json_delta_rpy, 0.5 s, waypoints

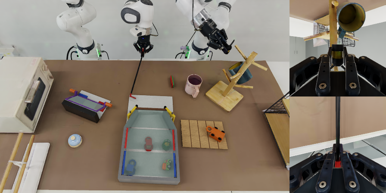R 122 -7 39, 11 -6 -99, -20 -98 4, 9. L 353 403 288, 57 68 -46, -76 66 2, 24. Camera 1060 -9 886, -58 1 -82, 1 100 1

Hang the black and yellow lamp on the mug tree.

{"right": {"position": {"x": 0.0, "y": 0.1, "z": 0.2}, "grip": 0.00}, "left": {"position": {"x": 1.6, "y": 5.1, "z": 6.6}, "rotation": {"roll": -1.0, "pitch": -1.5, "yaw": 0.0}, "grip": 0.00}}
